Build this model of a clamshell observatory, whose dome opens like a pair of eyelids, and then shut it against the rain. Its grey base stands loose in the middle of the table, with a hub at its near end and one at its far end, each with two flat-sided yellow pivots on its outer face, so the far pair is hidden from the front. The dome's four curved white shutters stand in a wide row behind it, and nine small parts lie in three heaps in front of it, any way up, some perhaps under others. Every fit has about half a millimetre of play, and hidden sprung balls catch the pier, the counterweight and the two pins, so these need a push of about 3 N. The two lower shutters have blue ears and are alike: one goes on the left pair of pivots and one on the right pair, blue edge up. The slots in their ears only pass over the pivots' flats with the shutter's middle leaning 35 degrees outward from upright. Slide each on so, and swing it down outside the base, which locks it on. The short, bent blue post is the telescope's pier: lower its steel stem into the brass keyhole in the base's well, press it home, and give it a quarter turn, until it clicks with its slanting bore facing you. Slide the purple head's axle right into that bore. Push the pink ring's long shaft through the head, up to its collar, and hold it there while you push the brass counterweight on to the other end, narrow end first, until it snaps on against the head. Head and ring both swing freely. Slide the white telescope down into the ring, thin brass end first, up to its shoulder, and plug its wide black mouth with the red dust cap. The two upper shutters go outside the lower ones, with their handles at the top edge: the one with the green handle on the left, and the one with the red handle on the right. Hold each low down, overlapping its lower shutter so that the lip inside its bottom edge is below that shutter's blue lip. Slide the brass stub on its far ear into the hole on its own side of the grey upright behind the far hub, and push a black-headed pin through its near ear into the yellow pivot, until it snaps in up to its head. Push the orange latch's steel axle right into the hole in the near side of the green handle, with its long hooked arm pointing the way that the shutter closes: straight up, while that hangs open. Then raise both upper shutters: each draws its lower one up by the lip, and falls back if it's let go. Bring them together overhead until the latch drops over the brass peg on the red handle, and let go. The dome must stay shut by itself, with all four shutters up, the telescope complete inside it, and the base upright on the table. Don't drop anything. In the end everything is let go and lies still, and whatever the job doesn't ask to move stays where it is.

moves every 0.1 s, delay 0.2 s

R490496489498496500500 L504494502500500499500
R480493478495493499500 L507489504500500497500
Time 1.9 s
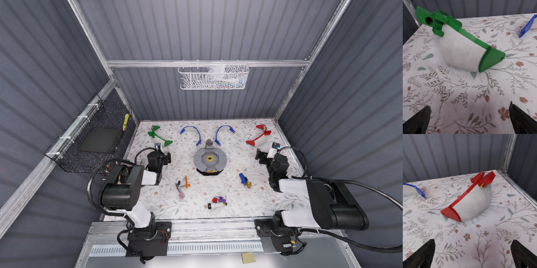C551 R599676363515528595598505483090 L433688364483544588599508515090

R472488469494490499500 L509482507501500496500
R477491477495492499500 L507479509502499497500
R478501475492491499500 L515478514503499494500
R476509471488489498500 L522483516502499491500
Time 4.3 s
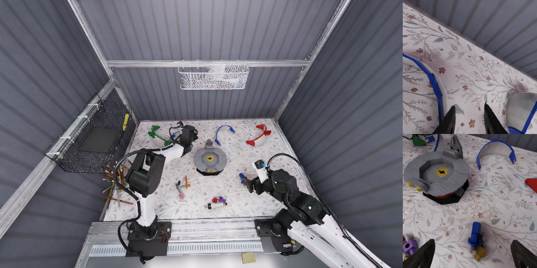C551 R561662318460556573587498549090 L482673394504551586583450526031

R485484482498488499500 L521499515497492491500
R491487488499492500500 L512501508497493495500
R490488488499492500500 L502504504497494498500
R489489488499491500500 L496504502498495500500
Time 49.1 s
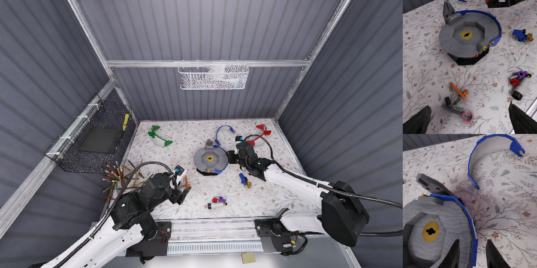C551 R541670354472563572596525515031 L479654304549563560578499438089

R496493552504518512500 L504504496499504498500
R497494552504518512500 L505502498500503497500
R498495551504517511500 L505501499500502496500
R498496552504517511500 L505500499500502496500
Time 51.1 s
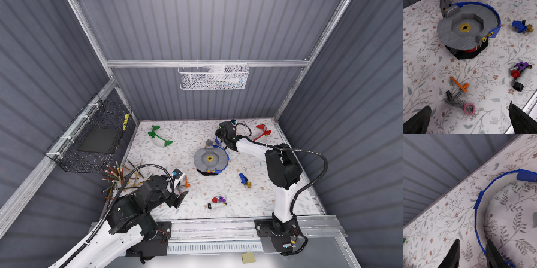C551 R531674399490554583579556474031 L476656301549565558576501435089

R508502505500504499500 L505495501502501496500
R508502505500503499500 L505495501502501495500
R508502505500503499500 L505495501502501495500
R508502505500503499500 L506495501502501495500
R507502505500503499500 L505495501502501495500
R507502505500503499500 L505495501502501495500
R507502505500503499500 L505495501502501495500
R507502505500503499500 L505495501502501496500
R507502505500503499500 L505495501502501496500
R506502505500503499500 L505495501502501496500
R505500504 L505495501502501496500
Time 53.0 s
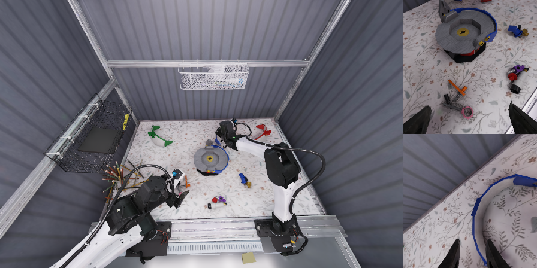C551 R533674401493554584578556471031 L477655302552562559575499434089

hold
hold
R498507505
R496513511499500499500
R495518515
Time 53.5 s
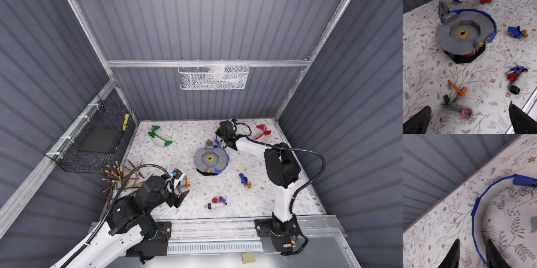C551 R533674401493554584578555471031 L477655302552562559575499434089

R496517515
R498511511
R498506510500500500500
R497503509
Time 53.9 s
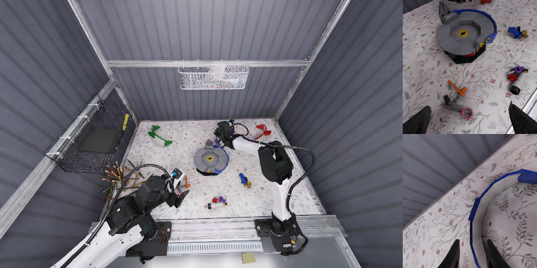C551 R531680405494556583579554469031 L477655302552562559575499434089

R497502507
R499505505
R499507505
R499505505
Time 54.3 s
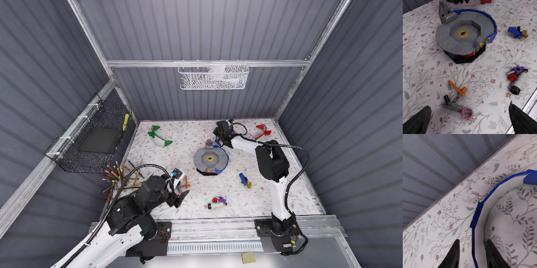C551 R530682408494556583578554469031 L477655302552562559575499434089

R498505505
R498504506
R498503505
R499502504
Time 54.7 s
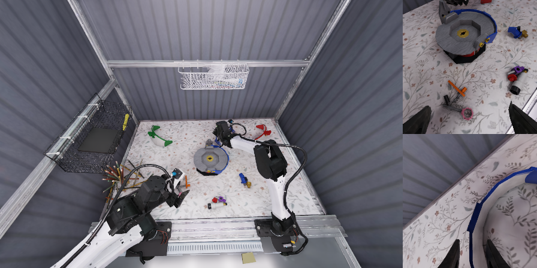C551 R530684409495556583578554469031 L477655302552562559575499434089

hold
hold
hold
hold
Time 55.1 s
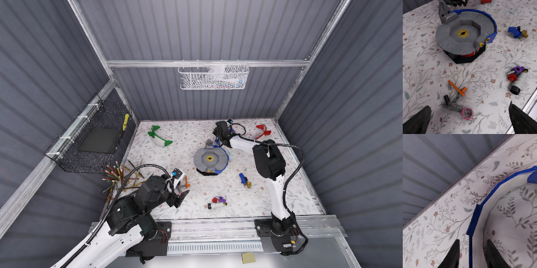C551 R530685410495556583578554469031 L477655302552562559575499434089

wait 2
R498499500
R498499500
R498499500500499500469
R498499500500499500469
R498499500500499500488
R500505497
R500503498
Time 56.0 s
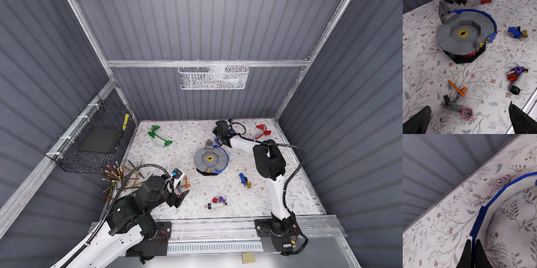C551 R530684411494555583578555470005 L477655302552562559575499434089

R500501498
R500501498
R500501498
R500501498
R500501498
hold
R500501498
hold
hold
R500501498
R500501499
R500502498
hold
R500502499
R500501499
R500501499
R500501499
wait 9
R500489497
R499478496
R496462491500498502496
R494448486502497503496
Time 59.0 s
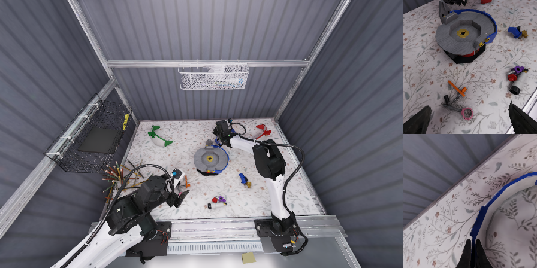C551 R530684411494556583579554470005 L477655302552562559575499434089

R488431480505495506496
R482417475508493509496
R482432480508495508496
R480437475507493509496
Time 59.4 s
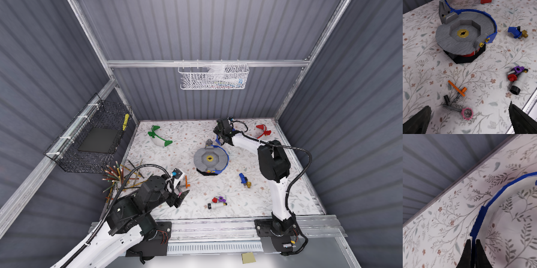C551 R530676406491559580580553470005 L477655302552562559575499434089

R480443471506493509496
R478441462505490510496
R474430458508489513496
R472425455510487515496
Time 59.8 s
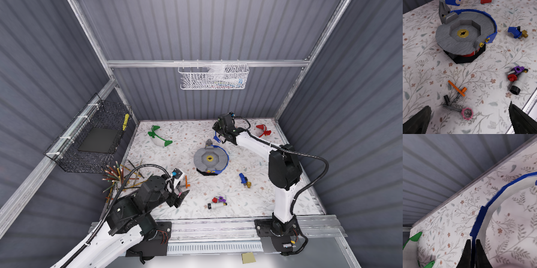C551 R524661398482556581578558478005 L477655302552562559575499434089

R472428453510487516496
R471437451509485517496
R470445449509484518496
R471455451509484518496
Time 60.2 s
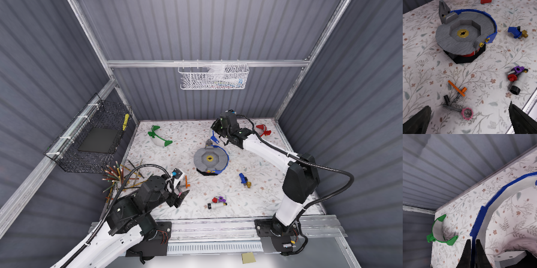C551 R518645386467549581574566489005 L477655302552562559575499434089

R472459455510484519496
R476461465511486518496
R476465466512486520496
R476468464513485521496
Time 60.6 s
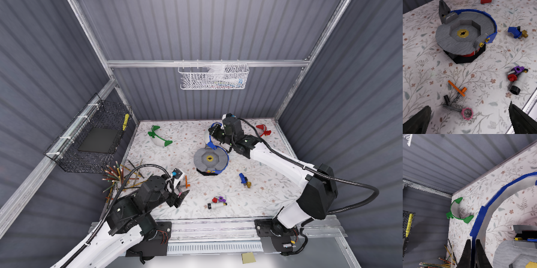C551 R510637369448543574566575503005 L477655302552562559575499434089

R479469468512487520496
R478472468513486520496
R479474468514486522496
R482476470514487521496
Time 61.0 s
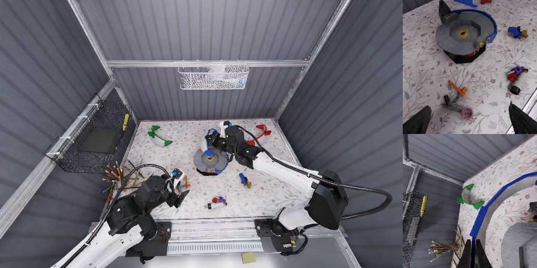C551 R505640358435536567557581512005 L477655302552562559575499434089

R483481472513487520496
R484479476514488520496
R484483475513487519496
R483486474510487517496
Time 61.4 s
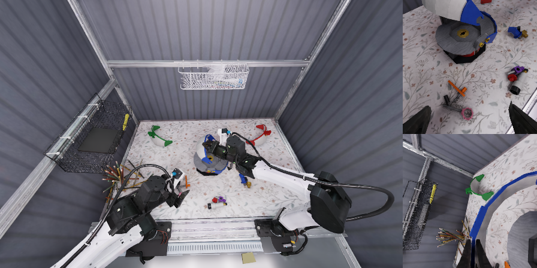C551 R502645351425526561547586521005 L477655302552562559575499434089

R481489476508487514496
R481493478506488512496
R483498481504489509496
R484502480503489508496
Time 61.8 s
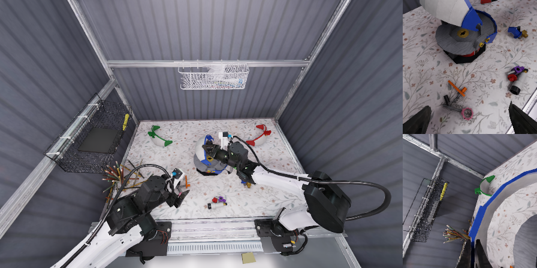C551 R502645348421513560537588529005 L477655302552562559575499434089

R484504480501489506496
R483506480501488506496
R483508480500488505496
R483510480500488505496
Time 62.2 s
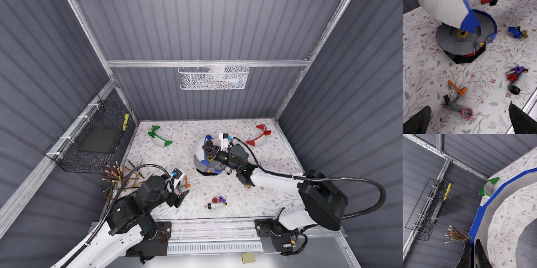C551 R502645348421508560534588533005 L477655302552562559575499434089

R483509481499488504496
R483509481498488503496
R483508481497488502496
R484509482497489502496
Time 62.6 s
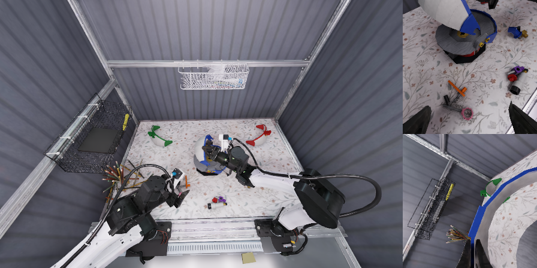C551 R501646347420505560532588535005 L477655302552562559575499434089

R486510483496490502496
R487510485496491501496
R492508490497494501496
R495498494500497503496
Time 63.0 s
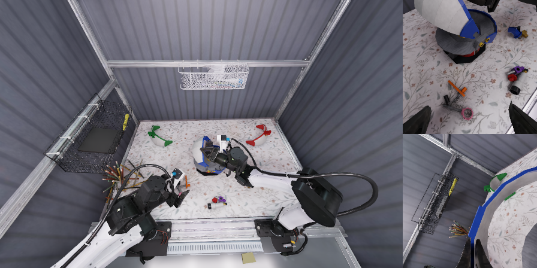C551 R499647344416505554529589536005 L477655302552562559575499434089

R497493495501498504496
R497493496502499504496
R497493496502499503496
R497493496502499503496
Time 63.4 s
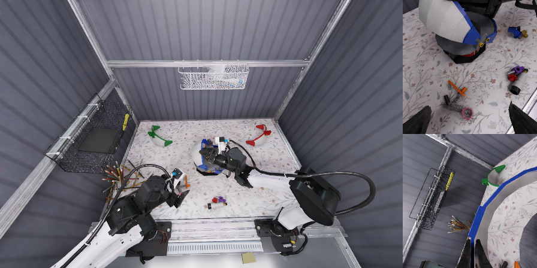C551 R498650343415508552529590534005 L477655302552562559575499434089

R497493497502499503496
R497492497502499504496
R497491497503499504496
R497491497503499504496
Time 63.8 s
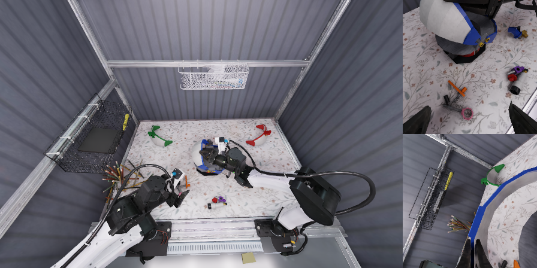C551 R498650343415509552529590533005 L477655302552562559575499434089

R497491497503499504496
R497491497503499504496
R497491497503499504496
R497491497503499504496
R498492498503499504496
R499493499502500503496
R500495500
